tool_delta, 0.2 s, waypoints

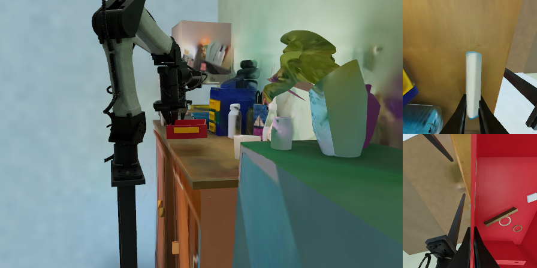R -97 169 1068, 4 100 8, 100 -4 -4, 5. L -93 190 1396, 2 100 -7, -97 0 -23, 19. Camera 249, 0 17 98, 100 -1 0

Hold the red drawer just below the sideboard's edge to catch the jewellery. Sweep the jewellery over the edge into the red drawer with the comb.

R477522503507501498495 L497498509500503503496
